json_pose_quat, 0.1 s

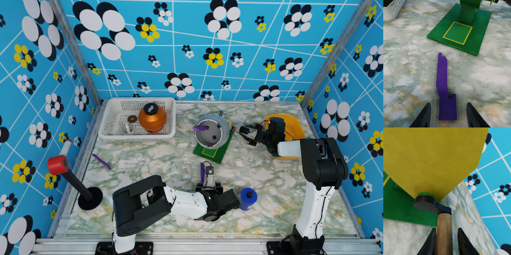R 505 -167 72, 63 68 -36, 71 -32 63, 28. L 243 2 46, 82 -1 -58, 1 -100 3, 47. Camera -126 86 876, 62 -2 -78, -1 -100 2
{"right": {"position": [0.505, -0.167, 0.072], "rotation": [0.022, -0.585, -0.583, -0.563], "gripper": 0.028}, "left": {"position": [0.243, 0.002, 0.046], "rotation": [0.009, 0.888, 0.011, 0.459], "gripper": 0.047}}

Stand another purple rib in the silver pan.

{"right": {"rotation": [0.022, -0.585, -0.584, -0.563]}, "left": {"position": [0.247, 0.003, 0.020], "rotation": [0.002, 0.893, 0.002, 0.451], "gripper": 0.048}}
